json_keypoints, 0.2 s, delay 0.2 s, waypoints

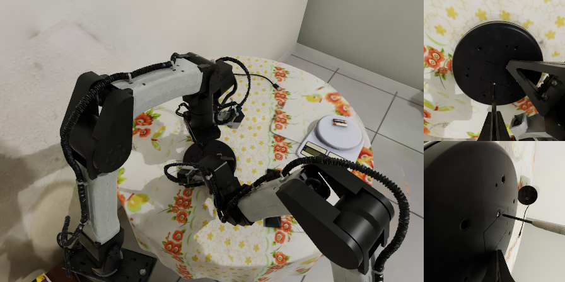R 327 89 44, 83 30 -48, 45 15 88, 0. L 330 137 109, -1 0 -100, -78 -62 1, 5. Camera -113 -15 712, 60 17 -78, 27 -96 0
{"right": {"points": [228.1, 52.4, 100.8, 322.6, 87.3, 34.9, 331.7, 90.3, 52.5]}, "left": {"points": [330.7, 137.4, 228.8, 320.4, 129.5, 108.8, 339.7, 144.9, 108.7]}}

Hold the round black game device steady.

{"right": {"points": [227.9, 52.0, 97.8, 320.5, 86.6, 29.1, 329.9, 90.1, 46.4]}, "left": {"points": [330.0, 137.9, 230.8, 322.2, 131.0, 110.8, 337.9, 143.4, 110.7]}}
